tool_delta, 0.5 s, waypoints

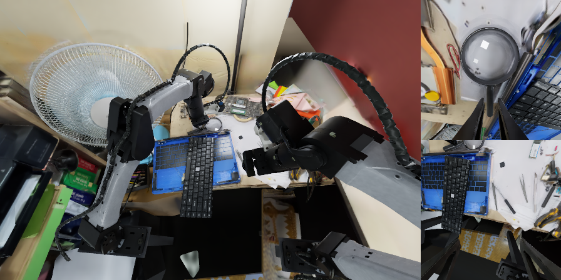R 127 460 193, -19 95 26, 97 14 20, 93. L -65 595 428, 5 100 0, 37 -2 -93, 24. Camera 623, -3 86 51, 100 4 0

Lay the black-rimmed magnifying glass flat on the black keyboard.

R500500500500500500501 L500498520501501501501
